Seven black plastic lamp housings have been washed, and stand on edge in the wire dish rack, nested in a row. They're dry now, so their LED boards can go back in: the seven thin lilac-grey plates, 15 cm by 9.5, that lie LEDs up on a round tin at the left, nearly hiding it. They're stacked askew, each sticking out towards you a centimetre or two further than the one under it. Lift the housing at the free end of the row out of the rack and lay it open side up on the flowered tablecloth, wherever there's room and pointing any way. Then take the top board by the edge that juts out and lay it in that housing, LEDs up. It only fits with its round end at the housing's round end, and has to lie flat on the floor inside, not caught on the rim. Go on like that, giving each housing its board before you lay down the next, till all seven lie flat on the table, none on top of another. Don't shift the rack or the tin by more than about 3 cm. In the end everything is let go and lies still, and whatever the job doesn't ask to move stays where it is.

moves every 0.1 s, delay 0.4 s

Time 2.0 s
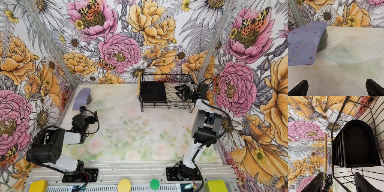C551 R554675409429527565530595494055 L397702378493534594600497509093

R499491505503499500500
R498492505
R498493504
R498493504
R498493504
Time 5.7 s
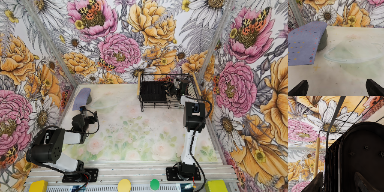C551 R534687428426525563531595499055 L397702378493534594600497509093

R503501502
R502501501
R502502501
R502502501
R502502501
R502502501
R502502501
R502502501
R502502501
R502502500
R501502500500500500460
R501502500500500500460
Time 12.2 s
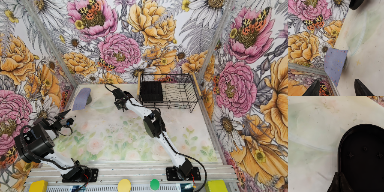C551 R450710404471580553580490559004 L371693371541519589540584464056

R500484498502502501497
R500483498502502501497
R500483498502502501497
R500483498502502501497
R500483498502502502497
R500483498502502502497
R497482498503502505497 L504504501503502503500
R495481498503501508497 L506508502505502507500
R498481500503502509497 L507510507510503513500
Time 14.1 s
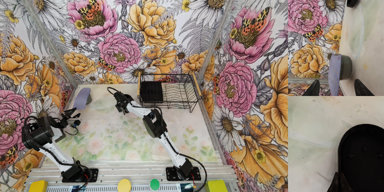C551 R450717402468578554582494557004 L375699380546510588512598483056

R501492499 L495495506507495508500
R501492499 L494497503504495504500
R501492499 L495500503501496502500
R502492500 L495500503501496502500
R502492500 L495500503501496502500
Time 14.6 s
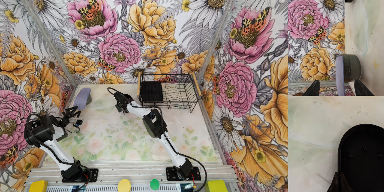C551 R450717402468578553582495557004 L375698383545506589501600492056

R502493500 L495501502501496501500
R501492500 L495501502500496501500
R502492500 L495501502501496501500
R502492500 L495500502501496502500
R501492500 L495500502501496502500
R501492500 L495499502501496502500
R502492500 L495499502501496502500
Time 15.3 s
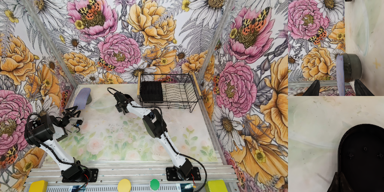C551 R450717402468578553582494558004 L375698383545506589501600493056

R501492500 L495499502501496502500
R501492500 L495499502501496502500
R501492500 L495499502501496502500
R501492500 L496499502501496501500
R501492500 L497499501
R501493500
R501493500
R501493500
R501494501
R501494501
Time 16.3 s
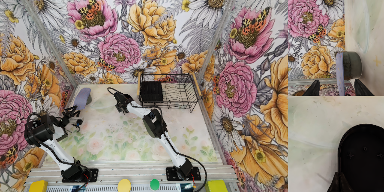C551 R450717402467578553581495558004 L374699384542507590500600493056

R502494501
R502494501
R502494502 L502501499
R502495502 L501501499
R502495502
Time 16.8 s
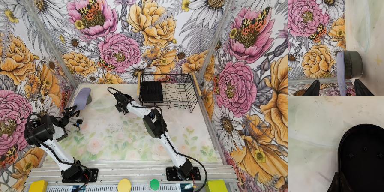C551 R450716402467578552581496558004 L374698384541506591499600494056

R502495502
R502495502
R502495502502502500519 L500501500499500500460
R502495502502502500519 L500501500499500500460
R506489497500501499514 L499489497500501500462
R510484491499501498500 L497477495501501501482
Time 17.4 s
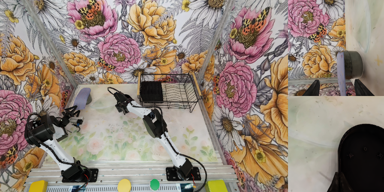C551 R450716402466579552581496559004 L374698384541506591499600494056

R508468488500501498500 L504473489499500499495
R505454488501500500500 L512471483497499498500
R507452476493499506500 L535477485493495496500
R512455465485499511500 L553484491490491493500
R518452451477498519510 L571490498489489493498
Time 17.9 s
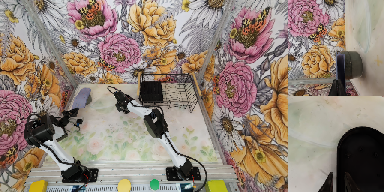C551 R451710400466578552581496559021 L374695383542506591500600493002

R524453443471497524510 L571494501489485494498
R533453447470498529516 L563497502490481496498
R536452454470498532511 L556498502491478497498
R546459462471501533516 L552492505494477497498
R553464470471504533511 L551486507496476497498
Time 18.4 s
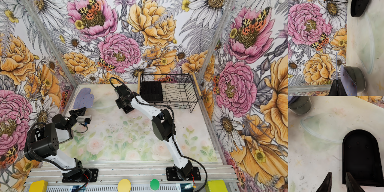C551 R457687388452578540578517560030 L401688378540513591505599484002

R560473482474508531508 L551489505496474498498
R562476493478510531500 L553489505498473499498
R564481503483512529500 L554490505500472501498
R565485509486514527500 L554497505500471502498
R566488515490515525500 L546499511503472501498
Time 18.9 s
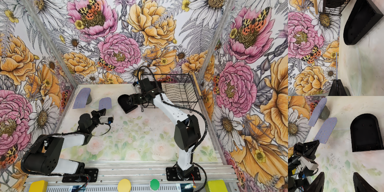C551 R481668376427564524567562540052 L435690376530525592508596472002

R567491518492516523500 L538496517507474499498
R568498523494516521500 L523500524507479498498
R570504527495516519500 L516504528506483498498
R569509531497516517500 L508503530506490498498
R569513535499515516500 L506502531505494498498
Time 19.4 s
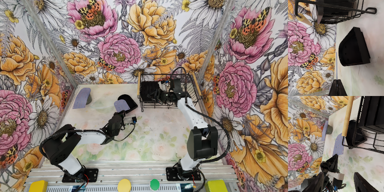C551 R514661381418543538551585512053 L466693376511527596508596472002

R553520543500512512500 L502494523505497497498
R539524548501510509500 L500486518506497496498
R516530548501506506500 L501481512506499496498
R501530548502503504500 L504481510506499496498
R492528542 L503482510505499497498
